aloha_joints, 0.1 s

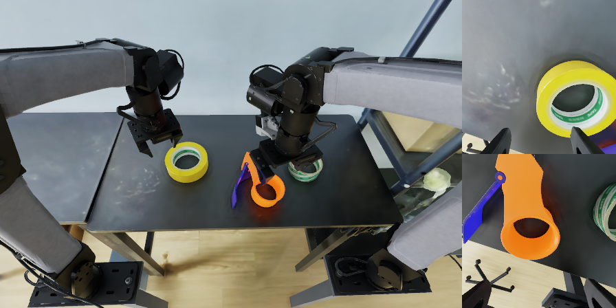R joints 44 94 77 -74 -2 22, 195 -107 122, -7 1 -100, 38 -92 -4, 92. L joints -26 99 77 -67 -2 -55, 287 179 100, 4 3 -100, 47 -88 -1, 57. Camera -85 26 567, 60 -4 -80, -3 -100 2
[-0.459, 1.719, 1.341, -1.161, -0.032, -0.955, 0.62, 0.765, 1.641, 1.336, -1.295, -0.042, 0.376, 1.00]

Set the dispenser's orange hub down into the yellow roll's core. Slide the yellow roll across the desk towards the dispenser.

[-0.468, 1.748, 1.320, -1.137, 0.006, -0.982, 0.61, 0.777, 1.662, 1.304, -1.286, -0.071, 0.351, 1.00]
